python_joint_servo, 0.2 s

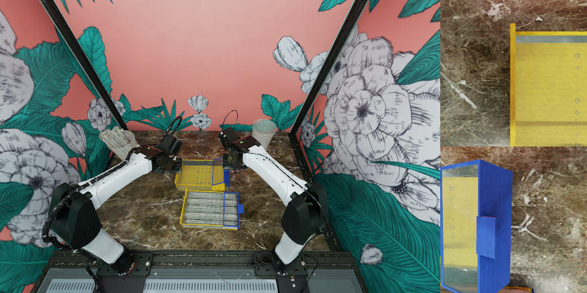R joints 31 101 92 -63 10 31, 353 -125 171, 35 2 -94, -2 -100 -2, 0. L joints -27 98 78 -49 -11 -25, 365 150 132, 40 -1 -91, -1 -100 0, 34. Camera -52 -61 799, 64 -1 -77, 0 -100 1
right.servo_j([0.542, 1.758, 1.605, -1.101, 0.169, 0.535])
right.gripper.move(0.000)
left.servo_j([-0.477, 1.707, 1.365, -0.852, -0.188, -0.429])
left.gripper.move(0.034)

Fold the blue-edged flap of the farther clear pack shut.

right.servo_j([0.545, 1.769, 1.614, -1.106, 0.202, 0.547])
left.gripper.move(0.036)
